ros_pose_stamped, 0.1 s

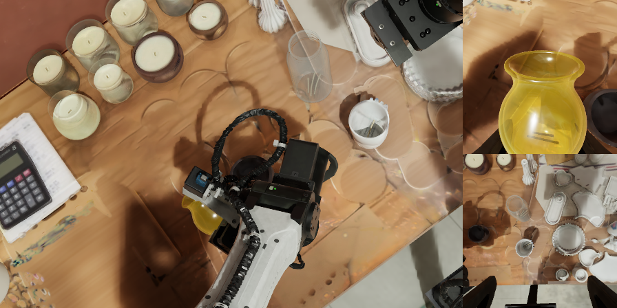R 275 -270 319, 47 -2 -88, -3 -100 0, 94. L 285 54 87, 55 41 -73, 46 -87 -15, 60. Camera 6 10 919, 40 -3 -92, -55 -80 -22
right_pose: {position: {x: 0.2751, y: -0.2699, z: 0.3193}, orientation: {x: 0.970, y: -0.012, z: 0.242, w: 0.005}}
right_gripper: {position: 0.0940}
left_pose: {position: {x: 0.2846, y: 0.0544, z: 0.0875}, orientation: {x: -0.908, y: -0.198, z: -0.335, w: 0.155}}
left_gripper: {position: 0.0597}

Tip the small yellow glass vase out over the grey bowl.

left_pose: {position: {x: 0.2797, y: 0.0564, z: 0.0959}, orientation: {x: -0.907, y: -0.199, z: -0.336, w: 0.156}}
left_gripper: {position: 0.0197}
